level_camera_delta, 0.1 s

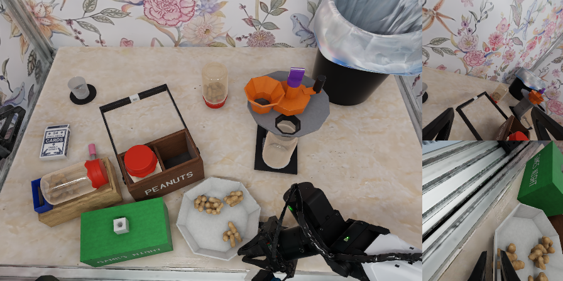R 58 655 110, -78 61 -8, -48 -52 71, 18. L -385 449 330, 53 -7 85, 69 -55 -48, 92. Camera 710, -2 86 51, 100 2 0

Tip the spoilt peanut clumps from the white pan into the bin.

R488513505501505498499 L500500500500500500499
